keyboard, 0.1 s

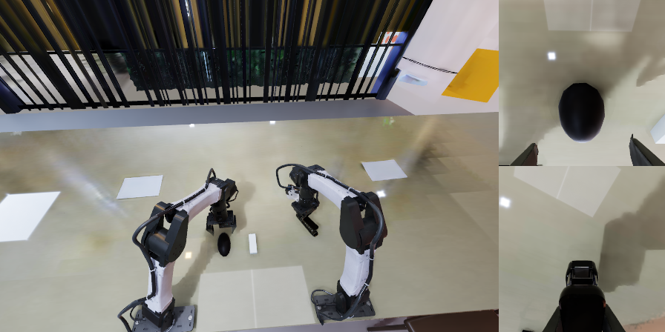R 233 779 413, 8 99 -15, 85 1 53, 29. L -117 799 352, 3 96 -27, 99 0 12, 74. Camera 861, 0 74 68, 100 0 0

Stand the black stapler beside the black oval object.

R> a6 r13 w1 e1 j2 x11 L> r5 s2 i1 q1 l3 x6
